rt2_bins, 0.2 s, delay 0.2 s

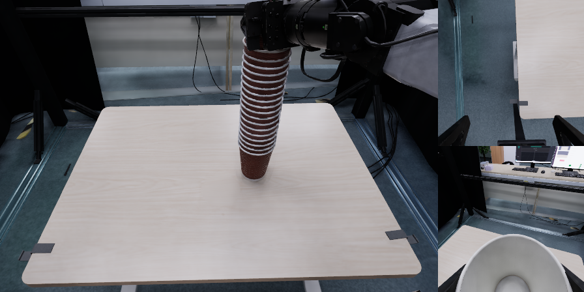R 413 -161 386, 90 32 -28, 34 -94 0, 90. L 275 353 317, 45 0 -89, -2 -100 -1, 95. Camera -84 -76 557, 73 1 -68, 0 -100 -1

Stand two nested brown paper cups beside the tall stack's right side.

0 128 128 128 128 128 128 17 128 128 128 128 128 128 0
